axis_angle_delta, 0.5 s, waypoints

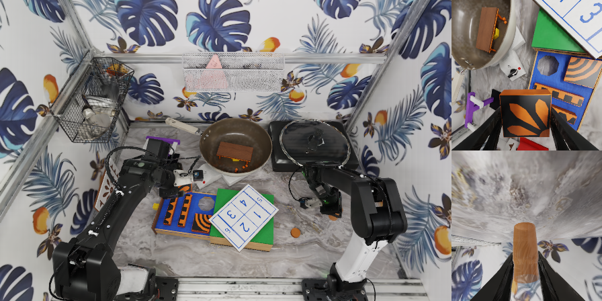R 260 -376 61, -18 -62 -77, 96 -26 -1, 34. L 303 203 185, 37 -32 -87, -93 -11 -35, 64. Camera -122 54 902, 62 0 -78, 0 -100 1

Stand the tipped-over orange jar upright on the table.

right position: -0.3 0.0 -0.9; rotation: -0.14 0.99 0.03 2.2; gripper: 0.0
left position: 0.0 0.0 0.0; rotation: 0.42 -0.14 -0.90 0.2; gripper: 2.3
